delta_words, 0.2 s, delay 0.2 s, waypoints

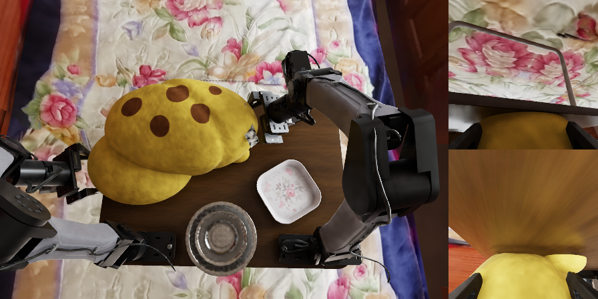R 70 687 266, -59 81 -5, 20 9 -97, 92. L -354 707 134, 44 88 15, -30 -1 95, 92. Camera 1187, -1 96 27, 100 1 0

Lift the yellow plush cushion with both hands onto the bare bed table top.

R left 11 down 8 near 15 tipnear 2 ccw 2 tipleft 1 L right 13 down 8 near 9 tipnear 1 tipright 4
